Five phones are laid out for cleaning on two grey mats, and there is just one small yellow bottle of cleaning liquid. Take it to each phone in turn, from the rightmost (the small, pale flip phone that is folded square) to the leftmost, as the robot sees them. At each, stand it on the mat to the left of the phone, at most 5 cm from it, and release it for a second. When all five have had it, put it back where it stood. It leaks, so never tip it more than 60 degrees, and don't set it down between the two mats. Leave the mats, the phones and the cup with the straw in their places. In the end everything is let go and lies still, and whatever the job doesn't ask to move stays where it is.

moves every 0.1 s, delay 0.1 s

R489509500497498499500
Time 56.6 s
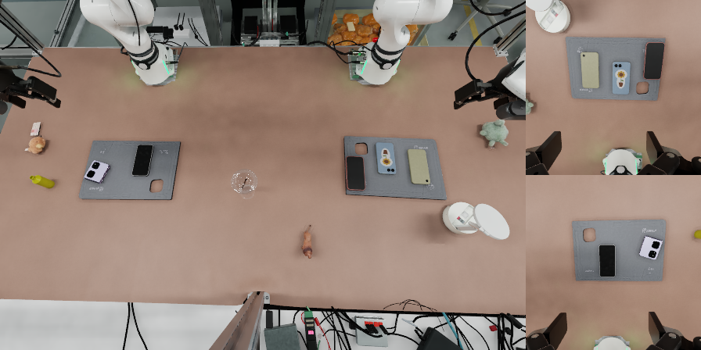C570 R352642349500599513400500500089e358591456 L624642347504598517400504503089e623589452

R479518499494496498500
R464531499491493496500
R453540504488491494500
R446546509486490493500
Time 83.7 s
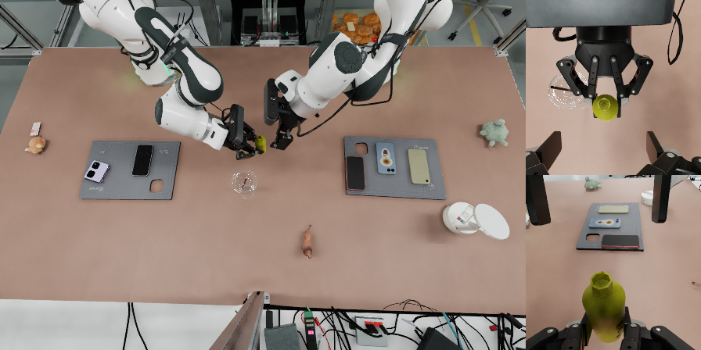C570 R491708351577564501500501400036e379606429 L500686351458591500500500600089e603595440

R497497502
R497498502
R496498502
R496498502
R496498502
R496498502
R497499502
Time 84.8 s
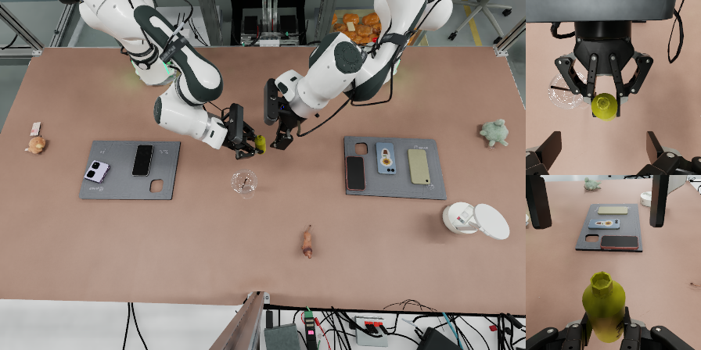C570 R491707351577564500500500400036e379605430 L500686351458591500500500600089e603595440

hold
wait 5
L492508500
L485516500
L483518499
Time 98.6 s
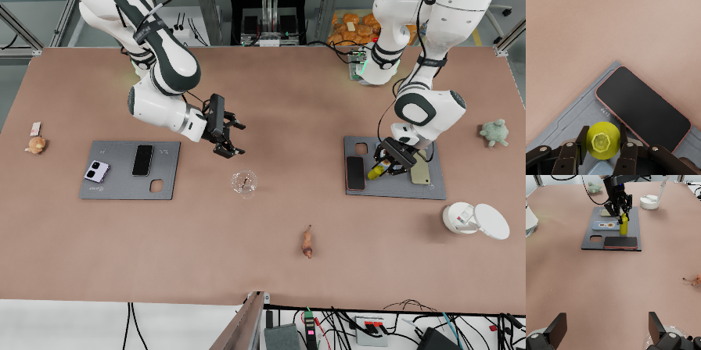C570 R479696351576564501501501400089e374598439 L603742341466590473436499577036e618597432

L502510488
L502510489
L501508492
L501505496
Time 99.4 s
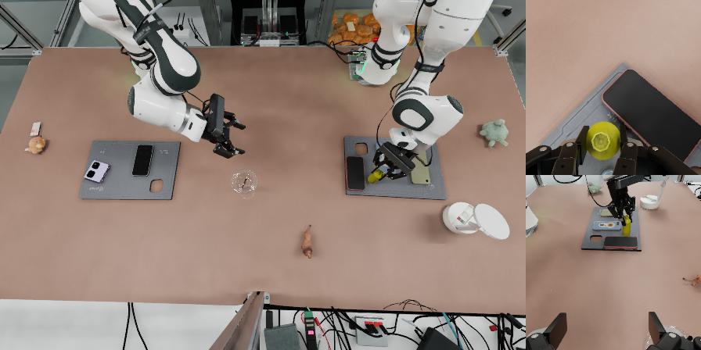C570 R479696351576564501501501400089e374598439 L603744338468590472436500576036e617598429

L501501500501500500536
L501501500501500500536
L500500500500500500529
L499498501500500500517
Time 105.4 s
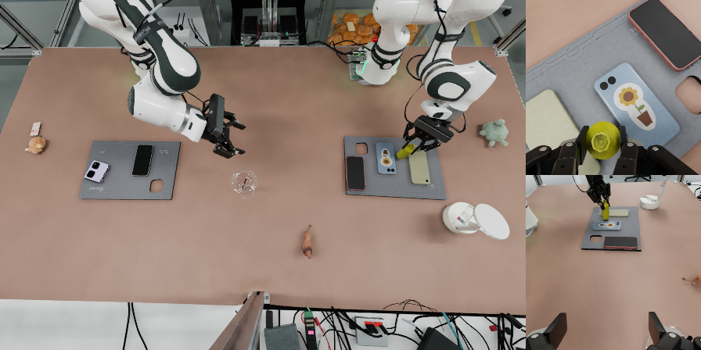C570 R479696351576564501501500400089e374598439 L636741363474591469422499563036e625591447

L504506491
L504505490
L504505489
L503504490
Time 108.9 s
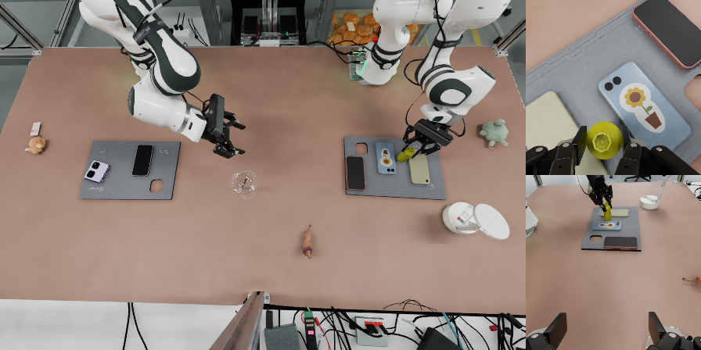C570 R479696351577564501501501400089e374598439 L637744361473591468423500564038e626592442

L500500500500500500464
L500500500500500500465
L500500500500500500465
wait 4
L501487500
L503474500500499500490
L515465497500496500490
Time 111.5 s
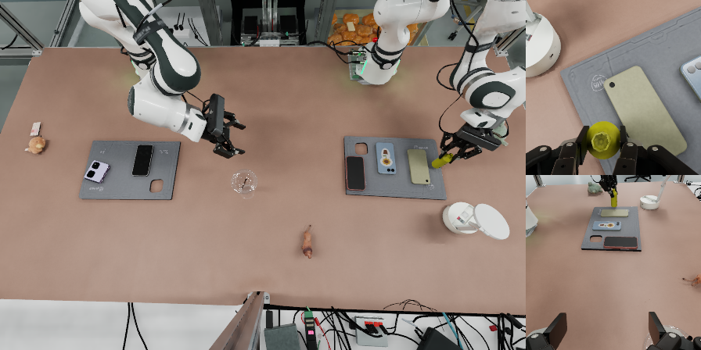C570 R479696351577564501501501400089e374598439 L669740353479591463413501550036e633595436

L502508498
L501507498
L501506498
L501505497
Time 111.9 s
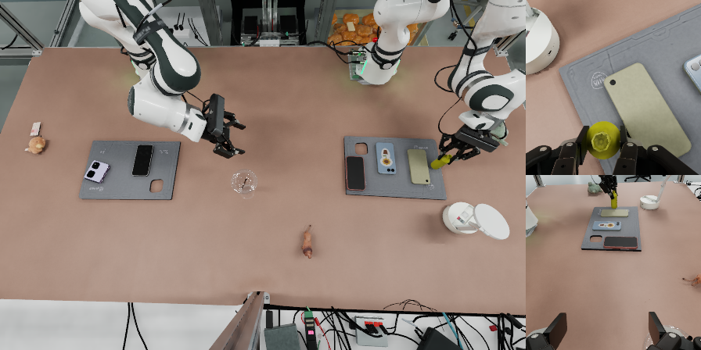C570 R479696351577564501501501400089e374598439 L669743353479591463413501550036e633596434

L500505497
L500504497
L500502498
L501501498
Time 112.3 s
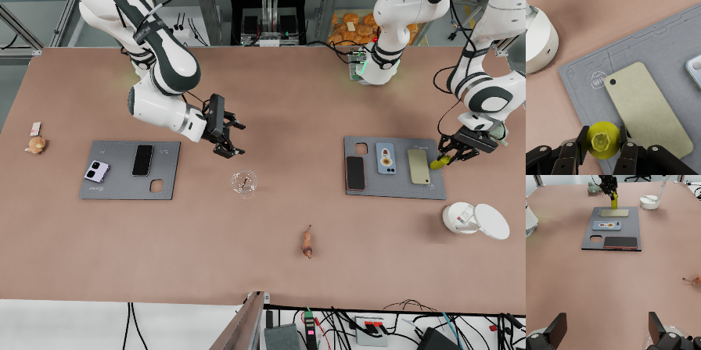C570 R479696351577564501501501400089e374598439 L669744352479591463413500550036e634597433

hold
hold
hold
hold
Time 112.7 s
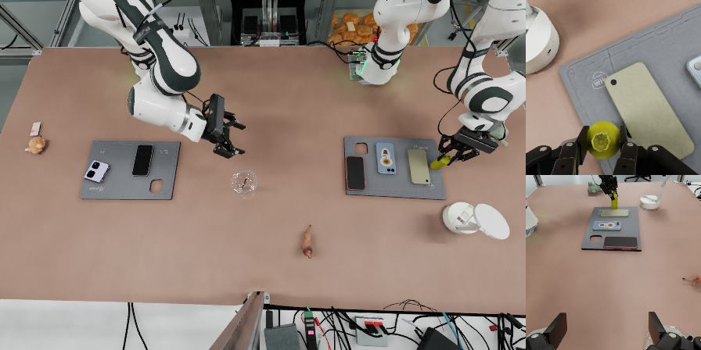C570 R479696351577564501501501400089e374598439 L670744352479591463413501550036e634597433

hold
hold
hold
hold
L500500501500500500536
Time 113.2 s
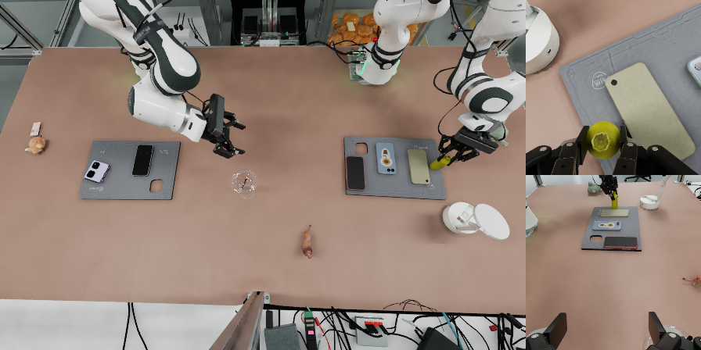C570 R479696351577564501501501400089e374598439 L670744352479591463413500550036e634597433

L500501501500500500536
L500501501500500500536
L500501501500500500529
L500501501501500500517
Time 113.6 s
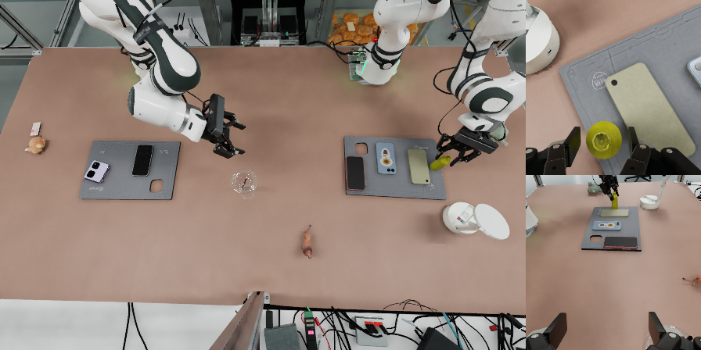C570 R479696351577564501501501400089e374598439 L670744352479591463413501550061e634597433

L500501501501500500505
hold
hold
hold
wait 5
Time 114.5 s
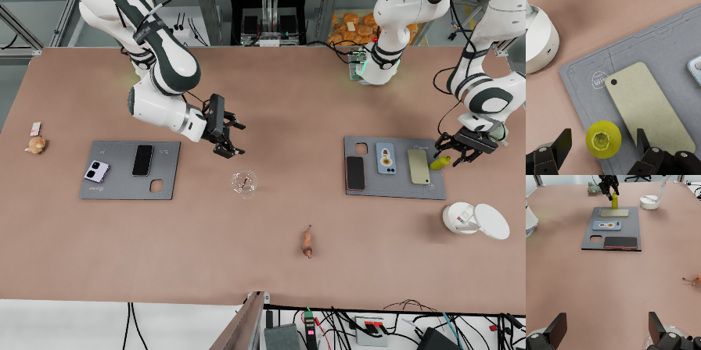C570 R479696351577564501501501400089e374598439 L670744352479591463413500550072e634597432

L500500500500499500460
L500500500500499501460
L500500500500499501460
L500500500500499500460
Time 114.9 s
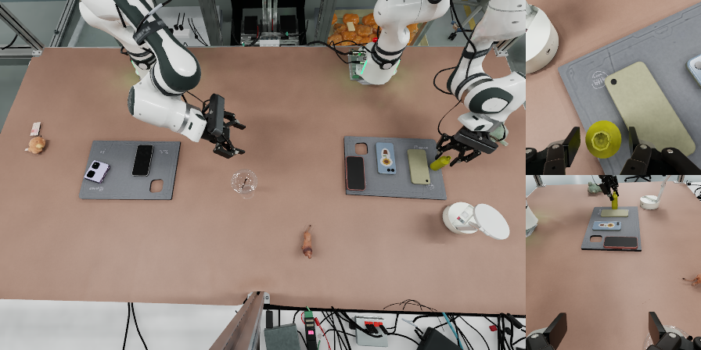C570 R479696351577564501501501400089e374598439 L670744352479591464413500550041e634597432

L501500500500500500460
L500500500500500500464
L500500500500500500465
L500500500500500500465
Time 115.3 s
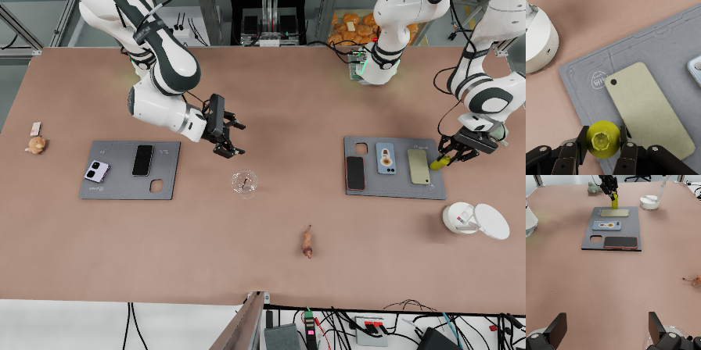C570 R479696351577564501501501400089e374598439 L670744352479591463413500550036e634597433

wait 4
L500485500
L500471500
L500449500499501500490
L498430501498503501490
L488416502497506501490
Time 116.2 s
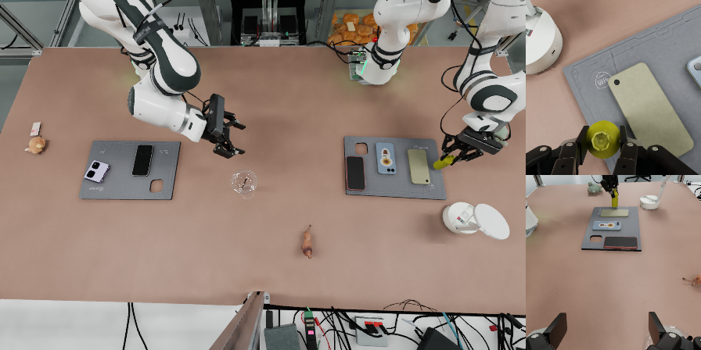C570 R479696351577564501501501400089e374598439 L671739351480592466414500551036e633595437

L479410505496509502490
L462415508496511502490
L450422511497513501490
L437437511498513501490
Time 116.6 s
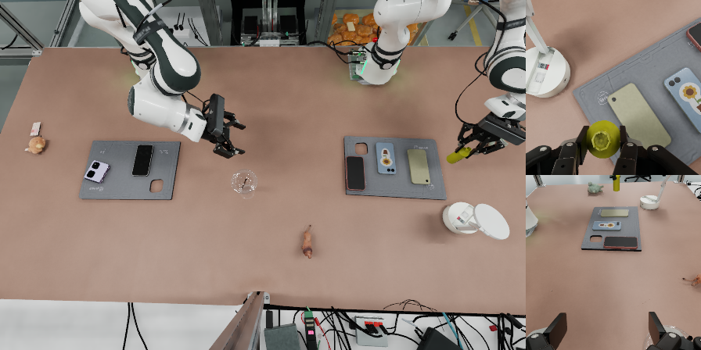C570 R479696351577564501501501400089e374598439 L668715349476592468419499558036e631590454

L427448509498513500490
L419463507498513500490
L415473507498514500490
L414483507498514500490
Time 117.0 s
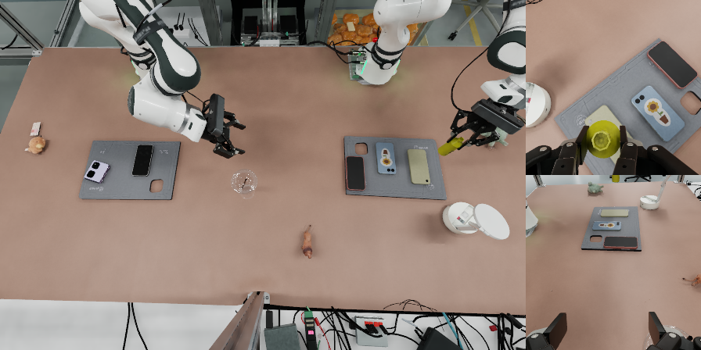C570 R479696351577564501501501400089e374598439 L648700350471591471427499569036e627588468

L415489507498514500490
L416493507498513500490
L417494507498513500490
L417494505497513500490
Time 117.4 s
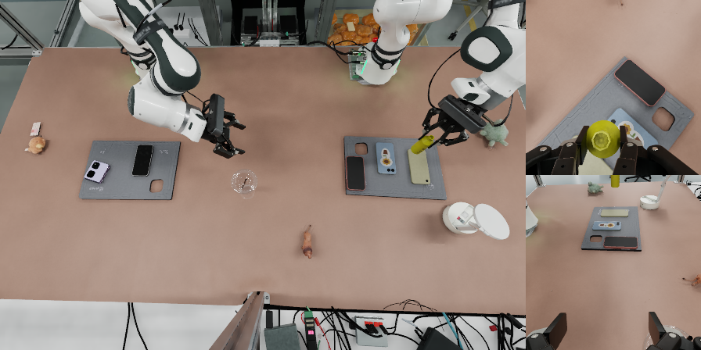C570 R479696351577564501501501400089e374598439 L623698350467591476438498579036e625588473

L417494504497512501490
L417494502496512501490
L417494500496511502490
L417495498496511502490
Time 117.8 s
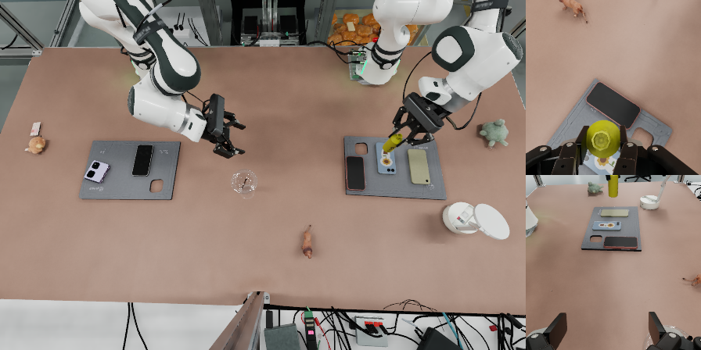C570 R479696351577564501501501400089e374598439 L599698352465592482451498587036e623588473

L417496496497512502490
L417496492497512502490
L416497489498512502490
L415498488498512502490
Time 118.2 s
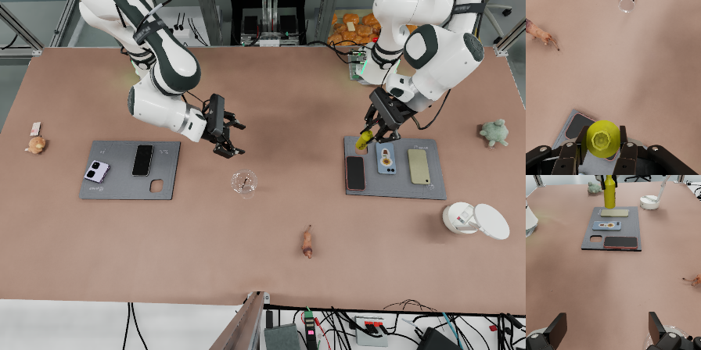C570 R479696351577564501501501400089e374598439 L573697354463592486465499594036e621588469

L414499488498512503490
L413499488498512503490
L413499488499512503490
L413499488499512502490
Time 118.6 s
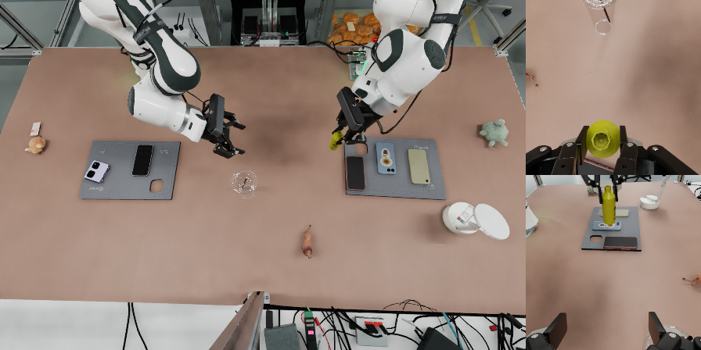C570 R479696351577564501501501400089e374598439 L548697354460591492478499597036e616589460

L413499488498512502490
L413499489498512501490
L413499489498512501490
L414499489498511501490
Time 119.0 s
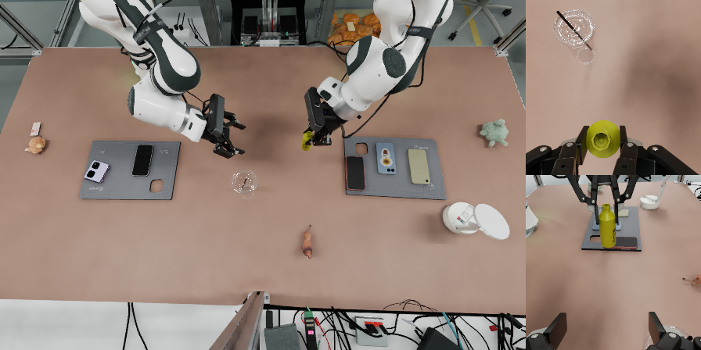C570 R479696351577564501501501400089e374598439 L527697354459591496489499599036e611591450

L415498489499511502490
L423499490499507502490
L431499491500504502490
L445498493
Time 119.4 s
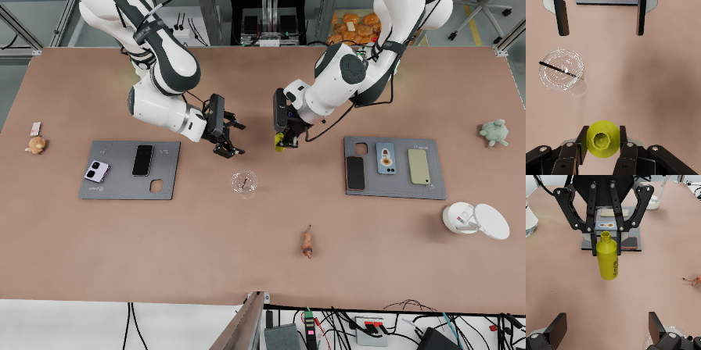C570 R479696351577564501501501400089e374598439 L504697353459591499498500600036e604596439

L454497495
L464496496
L471495498
L480495499
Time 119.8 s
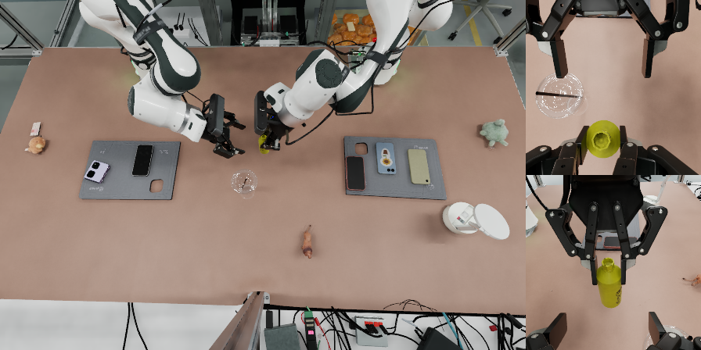C570 R479696351577564501501501400089e374598439 L492698351458591500499500600036e598600434

L486495500
L491496501
L493496502
L493496503
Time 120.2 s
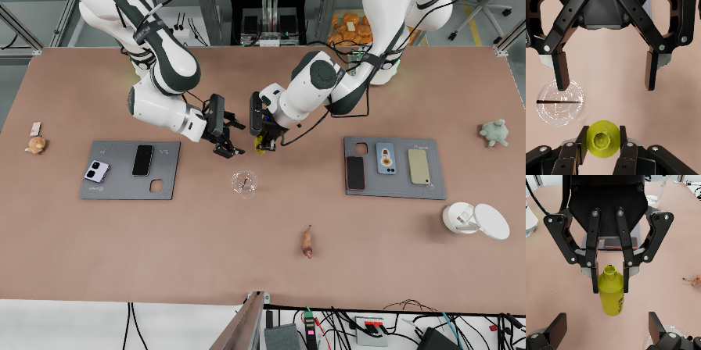C570 R479696351577564501501501400089e374598439 L490698351458591500499500600036e597601432

L493496503
L494496502
L495498502
L497499501
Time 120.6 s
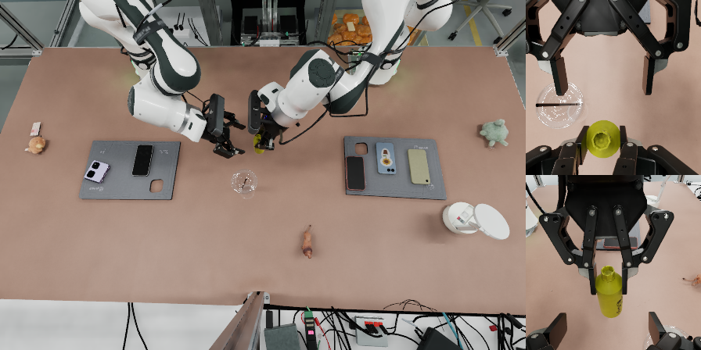C570 R479696351577564501501501400089e374598439 L489697351458591500499500600036e597601432

hold
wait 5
R508508500
R515515500
R517517500
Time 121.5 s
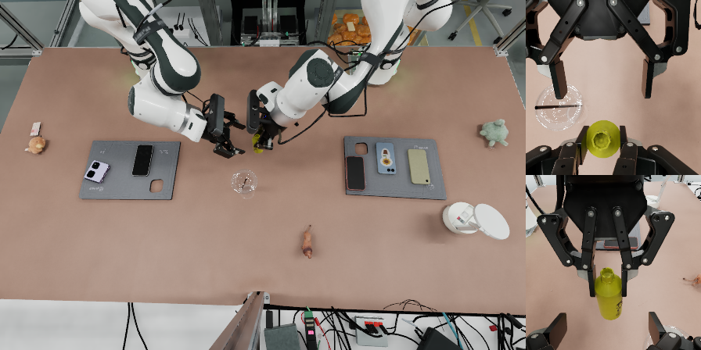C570 R479696351577564501501501400089e374599439 L488697351458591500499500600035e597601432

R519520498
R520520495
R520517493
R520513491
